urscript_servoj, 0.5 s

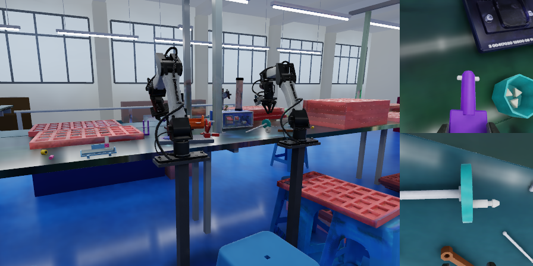R joints -20 131 125 -79 7 -36, 430 -487 121, 4 -14 -99, 28 -95 15, 27. L joints -4 117 83 -15 20 0, 526 219 101, 59 -38 -71, -29 -92 26, 27. Camera -882 649 288, 89 -42 -18, -43 -90 0
servoj([-0.3411, 2.2895, 2.1883, -1.3824, 0.1254, -0.6361]) # right
rq_move(181) # right
servoj([-0.0638, 2.0413, 1.4566, -0.2659, 0.3554, -0.0011]) # left
rq_move(181) # left

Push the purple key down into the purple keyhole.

rq_move(183) # right
servoj([-0.0072, 2.0039, 1.6075, -0.7154, 0.4330, -0.2720]) # left
rq_move(255) # left
